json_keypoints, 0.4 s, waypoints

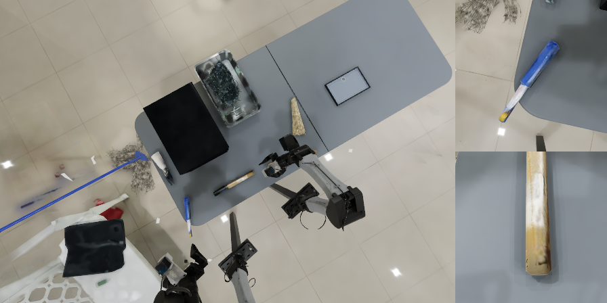R 274 -184 85, 14 74 -66, 98 -20 -1, 64. L 277 278 319, 48 1 -88, 1 -100 0, 95. Camera 439 -65 960, 3 -4 -100, -66 -75 1
{"right": {"points": [256.7, -273.1, 164.1, 232.8, -175.7, 85.8, 315.3, -193.0, 84.6]}, "left": {"points": [220.0, 277.3, 424.3, 277.8, 221.0, 318.6, 276.3, 335.6, 318.8]}}

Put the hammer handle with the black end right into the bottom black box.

{"right": {"points": [278.7, -243.4, 125.2, 265.3, -142.4, 48.7, 347.7, -162.4, 55.3]}, "left": {"points": [219.9, 277.3, 424.4, 277.6, 220.9, 318.7, 276.1, 335.5, 318.9]}}
